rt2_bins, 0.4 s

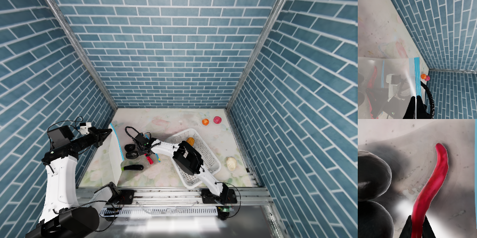R 287 203 25, 26 47 -84, 50 -81 -30, 11. L 286 325 285, 80 -45 -40, 24 -37 90, 3. Camera -57 -61 801, 64 -1 -77, -1 -100 1

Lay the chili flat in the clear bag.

0 128 128 128 127 129 128 255 128 128 128 128 128 128 255
